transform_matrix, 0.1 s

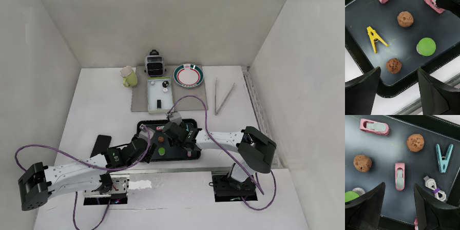R 225 -32 70, 63 22 -74, 33 -94 0, 46. L 159 108 86, 63 -41 -66, -54 -84 2, 56. Camera -160 4 969, 50 -2 -87, -3 -100 1
right matrix: 0.701 0.331 0.631 0.225 0.249 -0.944 0.218 -0.032 0.668 0.005 -0.744 0.070; gripper: 0.046
left matrix: 0.562 -0.540 0.626 0.159 -0.347 -0.841 -0.414 0.108 0.751 0.015 -0.661 0.086; gripper: 0.056

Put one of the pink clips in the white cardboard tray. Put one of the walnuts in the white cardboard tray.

left matrix: 0.571 -0.481 0.665 0.159 -0.322 -0.877 -0.357 0.120 0.755 -0.010 -0.656 0.070; gripper: 0.055
